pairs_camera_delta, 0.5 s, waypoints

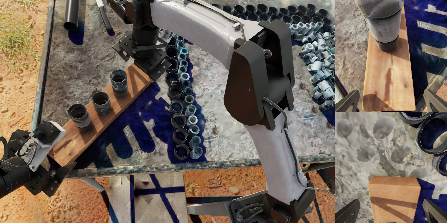R -75 -121 653, -18 33 93, 77 63 -8, 92. L -255 94 542, 31 -22 92, 77 63 -11, 92. Camera 605, 13 -39 -91

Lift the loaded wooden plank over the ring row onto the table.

R: position x=-5 y=+13 z=+27 rotation rx=-2.2 ry=+1.8 rz=-1.1 | L: position x=-2 y=-1 z=+22 rotation rx=-5.3 ry=-1.0 rz=-0.3
